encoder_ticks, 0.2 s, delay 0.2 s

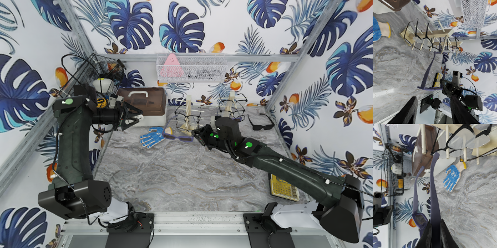R joints 45 81 66 -10 -4 75, 313 22 273, 58 69 -44, -11 -46 -88, 12. L joints 17 90 105 -82 57 -21, 337 257 356, 44 -74 -51, 17 -49 86, 47. Camera -53 61 794, 62 0 -78, 0 -100 0
2561,2974,2799,1932,2003,2902,12,2240,3077,3247,1114,2696,1813,47

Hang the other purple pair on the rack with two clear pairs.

2562,2970,2815,1929,1996,2900,0,2240,3077,3247,1114,2696,1813,47
